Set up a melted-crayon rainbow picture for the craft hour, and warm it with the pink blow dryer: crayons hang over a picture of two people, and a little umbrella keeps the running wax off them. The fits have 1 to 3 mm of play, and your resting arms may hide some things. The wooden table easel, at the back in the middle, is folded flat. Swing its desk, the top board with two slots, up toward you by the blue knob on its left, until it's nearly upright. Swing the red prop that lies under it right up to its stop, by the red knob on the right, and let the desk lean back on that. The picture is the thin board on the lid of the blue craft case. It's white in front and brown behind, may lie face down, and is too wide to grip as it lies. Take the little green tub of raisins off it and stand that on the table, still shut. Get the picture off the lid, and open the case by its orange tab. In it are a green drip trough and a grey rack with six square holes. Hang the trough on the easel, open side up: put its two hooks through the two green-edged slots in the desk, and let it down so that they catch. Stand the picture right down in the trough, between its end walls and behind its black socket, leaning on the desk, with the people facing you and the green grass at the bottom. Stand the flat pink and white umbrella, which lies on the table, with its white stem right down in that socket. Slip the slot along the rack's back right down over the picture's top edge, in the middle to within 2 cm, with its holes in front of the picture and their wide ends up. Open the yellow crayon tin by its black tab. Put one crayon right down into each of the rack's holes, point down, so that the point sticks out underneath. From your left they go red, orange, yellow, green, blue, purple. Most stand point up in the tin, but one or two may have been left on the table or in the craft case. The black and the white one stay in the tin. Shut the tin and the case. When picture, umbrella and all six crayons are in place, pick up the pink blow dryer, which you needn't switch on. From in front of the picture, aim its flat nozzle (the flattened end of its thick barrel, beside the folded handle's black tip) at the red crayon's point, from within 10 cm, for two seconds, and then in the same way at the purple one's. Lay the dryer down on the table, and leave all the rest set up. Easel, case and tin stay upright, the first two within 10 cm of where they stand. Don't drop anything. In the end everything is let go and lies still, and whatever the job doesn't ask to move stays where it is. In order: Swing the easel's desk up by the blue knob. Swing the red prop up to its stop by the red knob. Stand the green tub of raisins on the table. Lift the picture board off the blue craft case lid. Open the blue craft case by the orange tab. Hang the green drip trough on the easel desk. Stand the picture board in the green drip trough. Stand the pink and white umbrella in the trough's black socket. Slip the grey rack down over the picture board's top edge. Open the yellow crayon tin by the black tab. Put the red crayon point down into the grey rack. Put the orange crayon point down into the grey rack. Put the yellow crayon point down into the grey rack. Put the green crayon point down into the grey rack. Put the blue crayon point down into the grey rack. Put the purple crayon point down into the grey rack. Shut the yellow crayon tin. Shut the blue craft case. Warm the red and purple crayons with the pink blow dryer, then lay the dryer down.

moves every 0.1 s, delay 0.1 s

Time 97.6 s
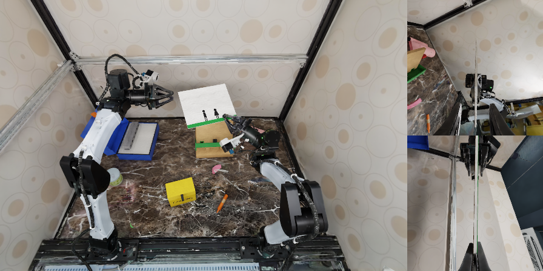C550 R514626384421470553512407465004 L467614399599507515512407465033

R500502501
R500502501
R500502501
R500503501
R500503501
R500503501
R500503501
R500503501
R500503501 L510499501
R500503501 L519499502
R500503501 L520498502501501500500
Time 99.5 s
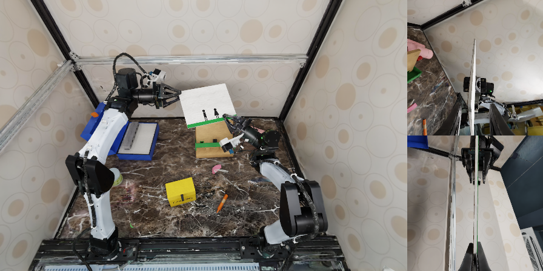C550 R514626384421470553512407465004 L475613399599507515512407464033

L514505507
L511505508
L508506507
L506505507
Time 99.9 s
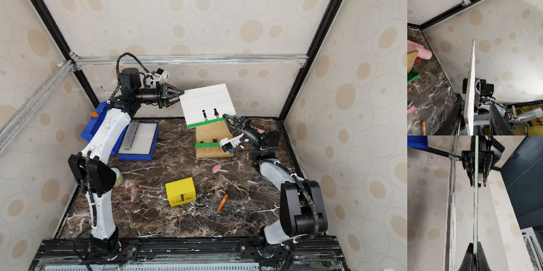C550 R514626384421470553512407465004 L478613399599507515512407464033

L506505506
L506505506500500500492
L506506506499500500492
L505505505499500500484
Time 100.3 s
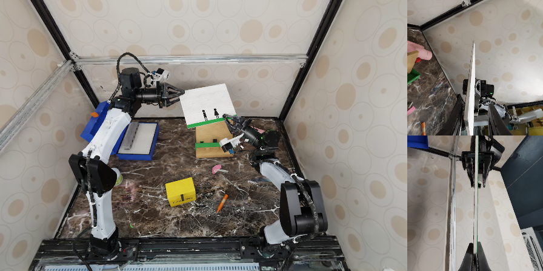C550 R514627384421470553512407465004 L478613400599507515513408464028

L503504503499500500484
L501500501500500500487
L500498500501500500490
L500498499501500500492
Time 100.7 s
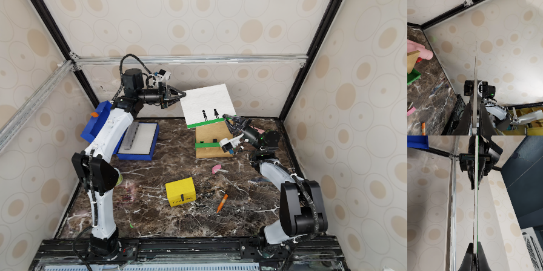C550 R514627384421470553512407465004 L479615401599508515513407465006

hold
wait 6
R500501500499499500530
R500501500499499500530
R499501500499499500519
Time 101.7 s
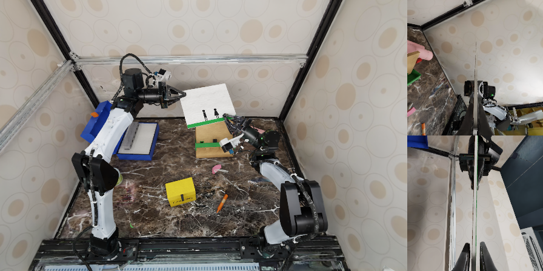C550 R514626384421470553512407465022 L479614401598508516513407465004

hold
hold
hold
hold
hold
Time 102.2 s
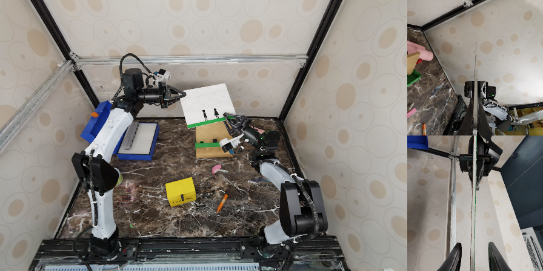C550 R514627384421470553512407466032 L479614402598508516513407464004

R510503495
R520507489
R529510482
R532507477
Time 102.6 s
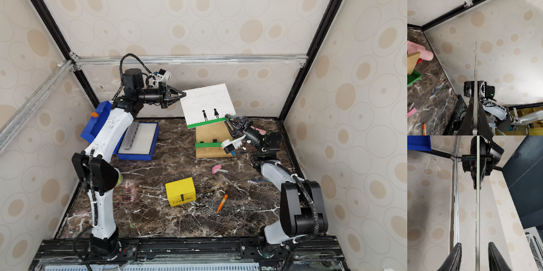C550 R518630383421472554512406469032 L479615402598508516513407465004

R529508477502500500500 L499498499
R526512480501500500500 L499498499
R519522492497502500500 L500498499
R514530503494504500500
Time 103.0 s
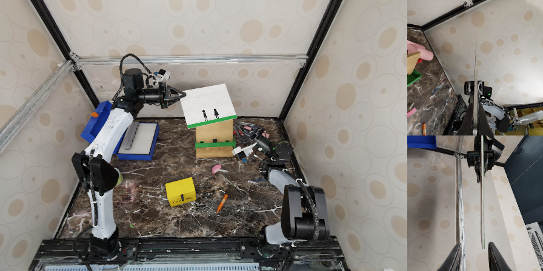C550 R529636378422474557512405472032 L479615402598508516513407465004

R510534511492505500500 L500498499
R511541518489506500500 L501502500504501500497
R513545522488508500500 L502506501509502501497
R514546524488509500500 L503509503513502501497
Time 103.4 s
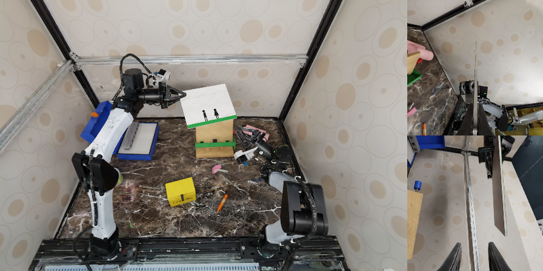C550 R530645380424478561512403480032 L479615402598508516513408464004

R515546525487510499500 L504512504516503502497
R516547525487511498500 L505513505519503502497
R516546525487511498500 L505514506520503502497
R516548525486510497500 L507520509523503502497
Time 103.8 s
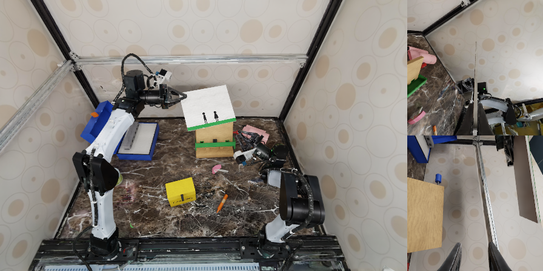C550 R534659387428489568510401495032 L480617402599508514514414451004

R517549525486510497500 L508525511525504503497
R513534519491508497500 L508528513528504503497
R510517514496506497500 L508530514529504503497
R507504509500504498500 L508531514529504503497
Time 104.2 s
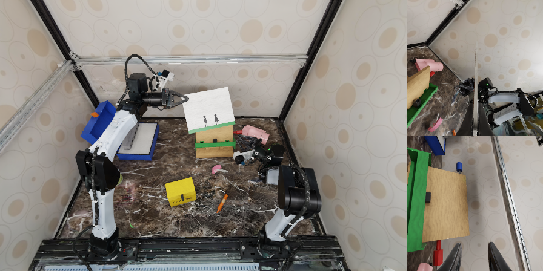C550 R536671391432499573510401508032 L481622403599507513514426434004

R506500507502503498500 L508530513530504502497
R505500506502503498500 L509530513530504502497
R505500506502503498500 L509531513530504502497
R504500505502502498500 L511537515530504502497
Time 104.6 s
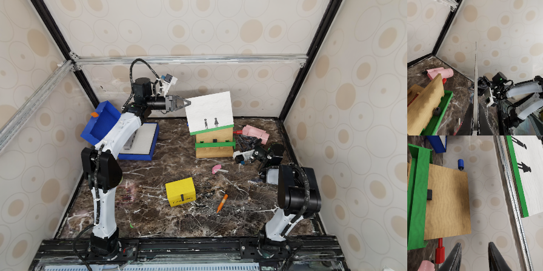C550 R537671392433500574509401508032 L483629405599507511513445417004

R503501503 L513543517530505502497
R502502501 L514550519527504502497
L514550519523504502497
L512544516519503501497
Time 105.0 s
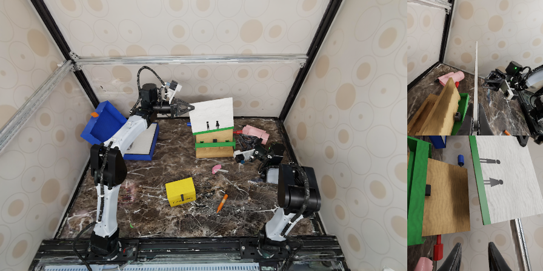C550 R538671393434500575508400506032 L487640409599507508510468406004

L510535513516503500497
L506521509512502500497
L505517507511502499497
L505515507509502499497
